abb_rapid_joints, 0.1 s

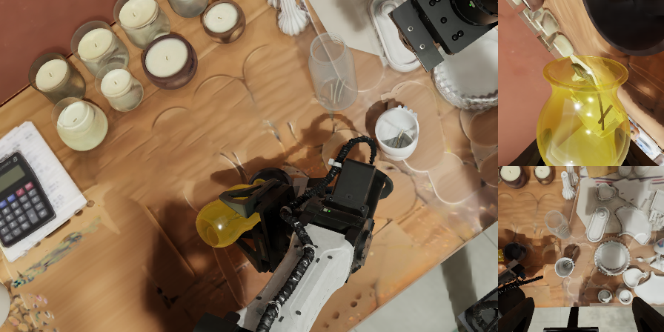R joints -13 77 98 -84 -5 -11, 275 -270 319, 47 -2 -88, -3 -100 0, 94. L joints -56 107 60 -39 -70 41, 310 46 115, 79 51 -35, -56 35 -76, 60. Camera 6 10 919, 40 -3 -92, -55 -80 -22
T_ROB_R: MoveAbsJ [-13.2,76.9,98.5,-83.8,-5.3,-10.7], vmax, fine, tool0;
T_ROB_R: g_MoveTo 94.0;
T_ROB_L: MoveAbsJ [-55.8,107.0,60.5,-39.2,-69.7,40.7], vmax, fine, tool0;
T_ROB_L: g_MoveTo 59.7;

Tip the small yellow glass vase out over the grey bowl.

T_ROB_L: MoveAbsJ [-57.0,110.3,56.9,-28.7,-80.1,48.0], vmax, fine, tool0;
T_ROB_L: g_MoveTo 19.7;
